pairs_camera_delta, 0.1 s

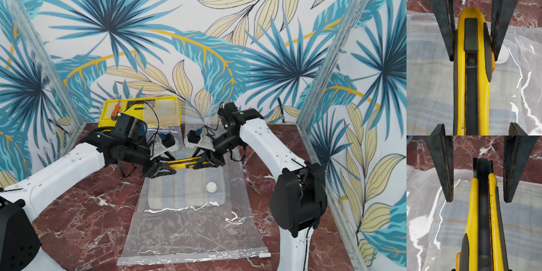R -25 88 723, -77 53 36, -18 -72 68, 35. L -103 97 709, 77 33 55, 18 72 -67, 49. Camera 798, 1 -68 -73

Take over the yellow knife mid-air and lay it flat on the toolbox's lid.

R: position x=+0 y=+0 z=+0 rotation rx=+0.1 ry=-0.1 rz=+0.1 grip=-35 | L: position x=+0 y=+1 z=+2 rotation rx=+0.2 ry=-0.7 rz=-0.2 grip=-5
